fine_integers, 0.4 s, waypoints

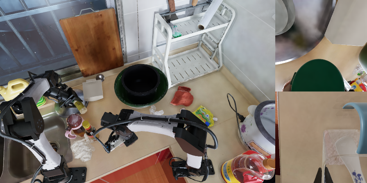R 142 2 69, 4 3 -100, 83 55 5, 3. L 356 275 82, 4 -50 -87, 47 -76 46, 40. Camera -112 -47 875, 55 -2 -83, -5 -100 -1
14196,197,6882,14746,27505,632,273,35634,27529,8222,25408,6492,-1171,3958

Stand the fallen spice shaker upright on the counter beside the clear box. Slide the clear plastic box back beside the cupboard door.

14555,-297,6967,14995,27248,663,0,37389,25870,11815,24521,1545,1534,3338
